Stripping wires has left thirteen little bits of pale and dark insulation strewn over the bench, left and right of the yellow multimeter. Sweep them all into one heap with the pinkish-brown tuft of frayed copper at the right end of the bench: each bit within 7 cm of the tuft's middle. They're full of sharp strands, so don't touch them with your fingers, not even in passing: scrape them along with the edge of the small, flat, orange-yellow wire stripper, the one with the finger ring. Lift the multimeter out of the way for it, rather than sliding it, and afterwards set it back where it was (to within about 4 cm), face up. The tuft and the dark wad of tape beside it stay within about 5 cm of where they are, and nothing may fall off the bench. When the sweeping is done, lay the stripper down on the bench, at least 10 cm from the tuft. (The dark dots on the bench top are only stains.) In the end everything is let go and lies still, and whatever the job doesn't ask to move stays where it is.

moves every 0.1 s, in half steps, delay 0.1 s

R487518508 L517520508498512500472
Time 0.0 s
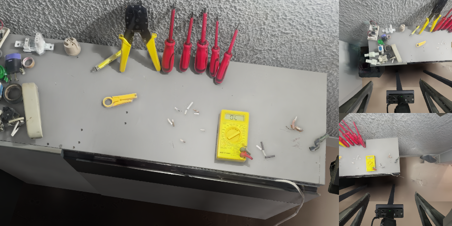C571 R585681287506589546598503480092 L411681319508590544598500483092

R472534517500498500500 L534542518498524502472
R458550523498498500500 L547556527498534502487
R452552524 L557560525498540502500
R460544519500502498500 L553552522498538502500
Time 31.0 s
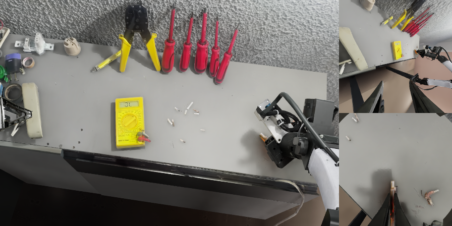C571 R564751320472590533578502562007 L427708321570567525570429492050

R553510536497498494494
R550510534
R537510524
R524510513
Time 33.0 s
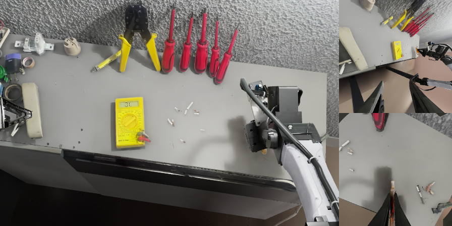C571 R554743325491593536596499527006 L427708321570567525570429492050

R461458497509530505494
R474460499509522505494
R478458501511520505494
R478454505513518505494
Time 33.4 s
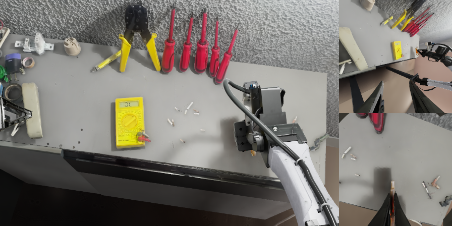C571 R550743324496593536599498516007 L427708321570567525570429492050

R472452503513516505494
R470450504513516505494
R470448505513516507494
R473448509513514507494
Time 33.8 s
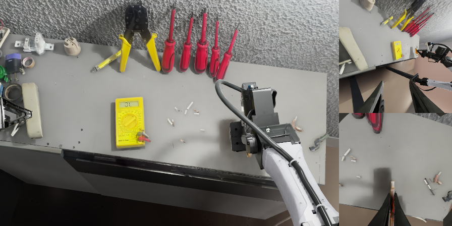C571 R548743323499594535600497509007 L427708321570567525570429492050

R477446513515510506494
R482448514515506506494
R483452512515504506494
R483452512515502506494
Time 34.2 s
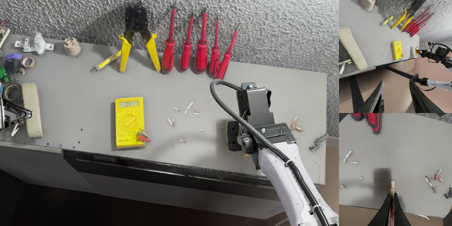C571 R547743323501594535600497505007 L427708321570567525570429492050

R483452512515502506494
R483452512515502506494
R487458510513500505494
R491472509508500503494
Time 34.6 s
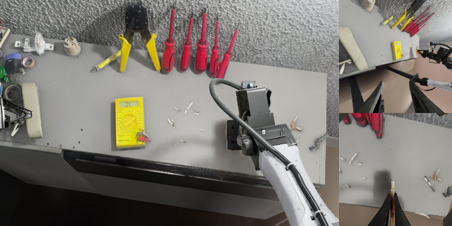C571 R545738324500592540600499504007 L427708321570567525570429492050

R495490505
hold
hold
hold
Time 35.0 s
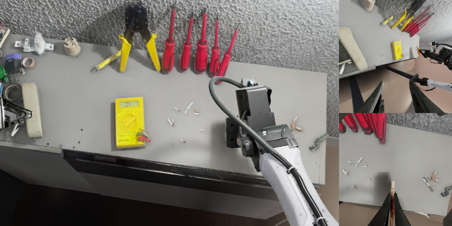C571 R545736324499591541600499503007 L427708321570567525570429492050

hold
R470508502
R442514505
R444516505
R442528507
R442538507494506497494
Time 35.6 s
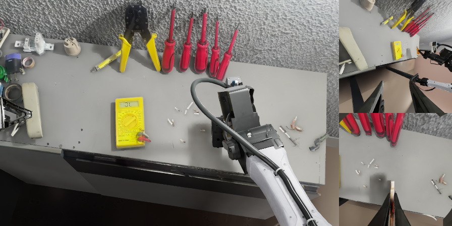C571 R535735325497590543600501506007 L427708321570567525570429492050

R428544506494506497494
R450536504494506497494
R454536503494508497494
R449536508496508496494
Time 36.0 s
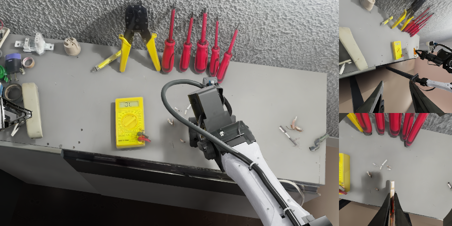C571 R524738326496590543600501507007 L427708321570567525570429492050

R432542506495506495494
R451542498493504495494
R456542499493506493494
R452540504493508493494
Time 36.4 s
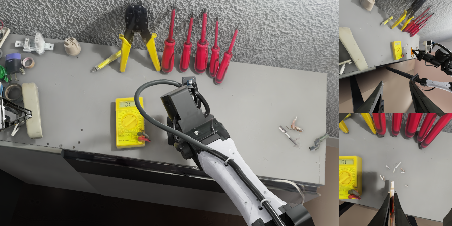C571 R512740327496590544600502507007 L427708321570567525570429492050

R446540506493506493494
R446546500493504493494
R450548502493506495494
R460550501495506493494
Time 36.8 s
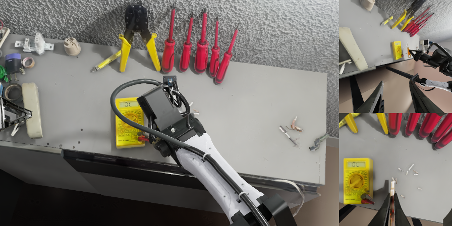C571 R501742329496590543600502506007 L427708321570567525570429492050

R470554500495506493494
R492556497493504493494
R506558499493504493494
R512558501495504493494
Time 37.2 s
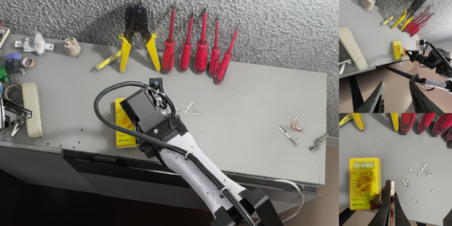C571 R495746329496590543600502506007 L427708321570567525570429492050

R514560498495504493494
R517558492493504491494
R523558487491502489494
R522556485488502487494
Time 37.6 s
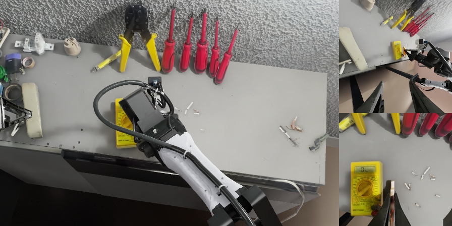C571 R494746331495589545600503505007 L427708321570567525570429492050

R522556483488502487494
R537554486489502489494
R549550486491502489494
R561542489491502491494
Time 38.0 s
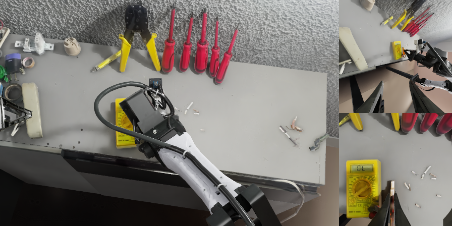C571 R495749330496590544600502505007 L427708321570567525570429492050

R570528496493500493494
R590522495493500493494
R602522494493498491494
R606522490491498491494
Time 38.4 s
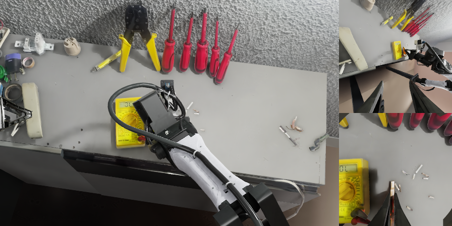C571 R502751330497589545600502503007 L427708321570567525570429492050

R603522488491496493494
R601520486491494495494
R601520486491494495494
R599520484491492495494
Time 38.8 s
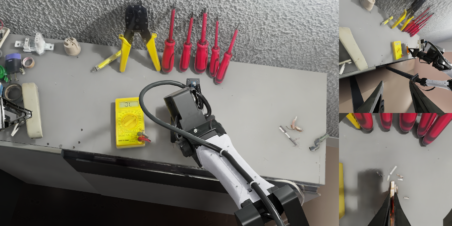C571 R517751332499589545600501501007 L427708321570567525570429492050

R597518485491492495494
R595518485489492495494
R595518485490492497494
R593516483492492497494
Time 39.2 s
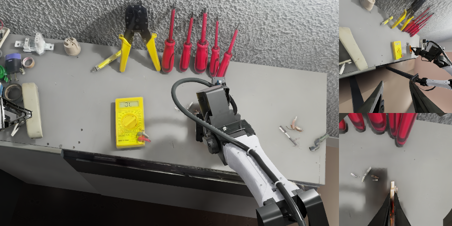C571 R532751332500590544600500501007 L427708321570567525570429492050

R592516481492492499494
R591516483494492499494
R589516484494492499494
R587514484492492499494
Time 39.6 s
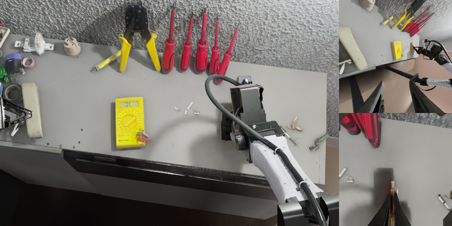C571 R546751333500590544600500500007 L427708321570567525570429492050

R586514482492490499494
R582512482494490499494
R577512483494490501494
R568512482494490501494
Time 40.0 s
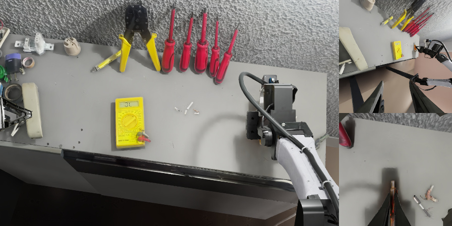C571 R561751333501590544600499500007 L427708321570567525570429492050

R565512484494490501494
R555512486494490503494
R549510488494490503494
R529510491495490505494
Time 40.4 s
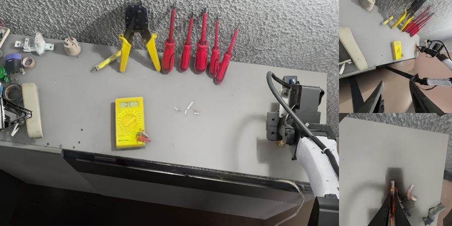C571 R572751333502590543600498500006 L427708321570567525570429492050

R513510492496492502494
R502510496496492504494
R500510496496494504494
R500510496496494504494
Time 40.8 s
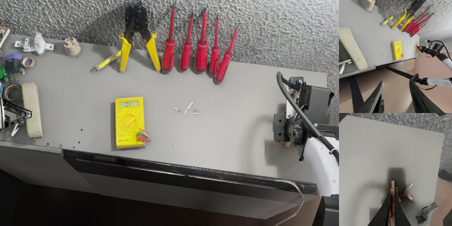C571 R575751332501591543600498502006 L427708321570567525570429492050

R500510496496496504494
R485488496
R470464498
R446454502500506502494
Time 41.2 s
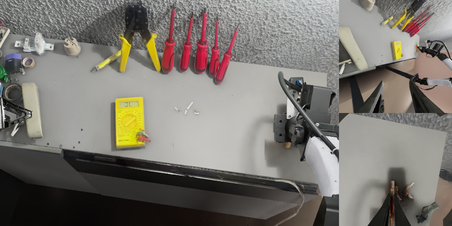C571 R575751331499592540600499503006 L427708321570567525570429492050

R425444513506510499494
R423440517510516499494
R432432518512520497494
R446432516512524497494
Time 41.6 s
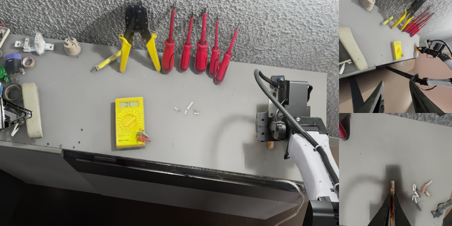C571 R562748330497593536600501504006 L427708321570567525570429492050

R452436516512524497494
R459442515512522497494
R479450513512518497494
R483454512512516497494
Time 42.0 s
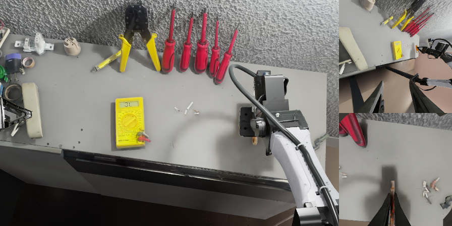C571 R553744331500593536600501497006 L427708321570567525570429492050

R485456510512514497494
R481454510512512497494
R481456510512512497494
R485458510512512497494
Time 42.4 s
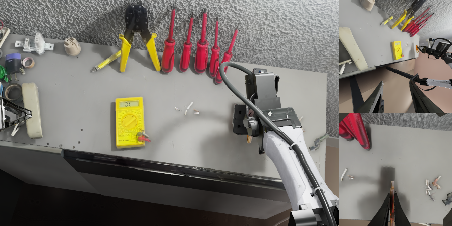C571 R550742332502593537600500494006 L427708321570567525570429492050

R485458510510510497494
R485460510510510497494
R487462512510510497494
R491468507510508497494
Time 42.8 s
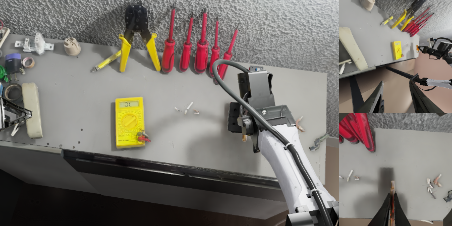C571 R548740332503593537600500491006 L427708321570567525570429492050

R497474506508508497494
R501476506508506497494
R501476506508506497494
R501476506508506497494
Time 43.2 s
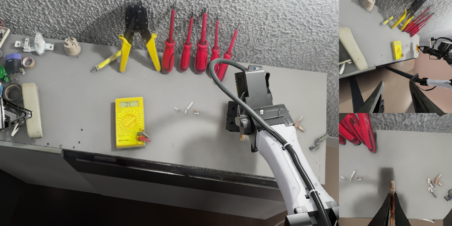C571 R547739332503593538600500490006 L427708321570567525570429492050

R501476506508506497494
R499476506508504497494
R498478504506502499494
R500482504
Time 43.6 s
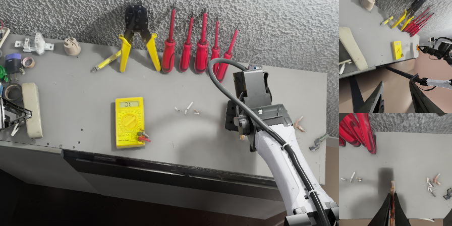C571 R547738333505592539599499488006 L427708321570567525570429492050

R500488502
R500496500
hold
hold
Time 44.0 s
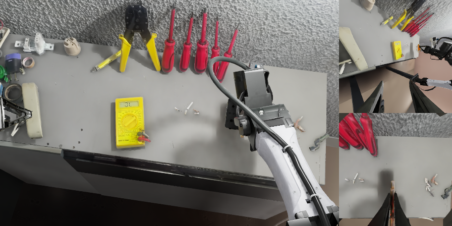C571 R547736333505591541599500488006 L427708321570567525570429492050

hold
R473508507
R443514515
R444516517
R439538515496504498494
R439554515492506497494
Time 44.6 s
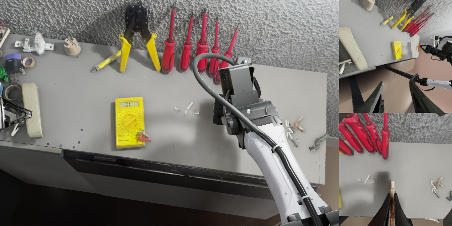C571 R539733336504589545599501490006 L427708321570567525570429492050

R428558519492506497494
R447550514492506497494
R449546514494506497494
R446546518494508497494
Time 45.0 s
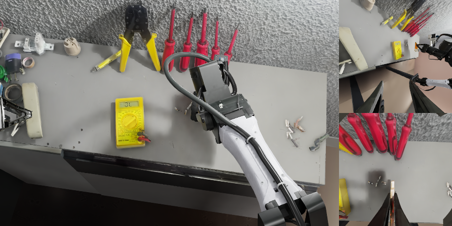C571 R527736339504590543599501489006 L427708321570567525570429492050

R430552522494506497494
R447552514494504497494
R449554514494504497494
R446552516493506495494
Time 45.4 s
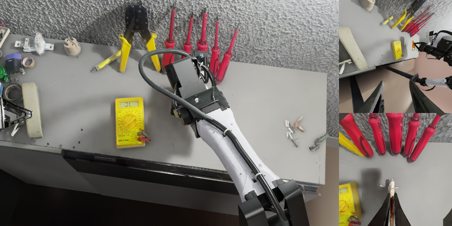C571 R517738342504590543599501488006 L427708321570567525570429492050

R442552519494506497494
R439558513493504495494
R443560515493504495494
R454562516493504495494
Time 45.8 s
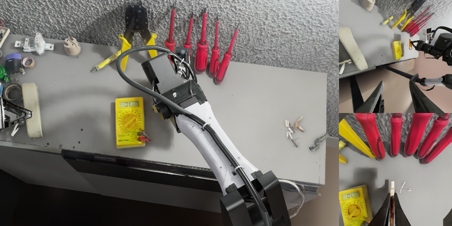C571 R505740346505590543599501487006 L427708321570567525570429492050

R463566512494504497494
R482570504493504495494
R498570500493502495494
R504570498493502495494
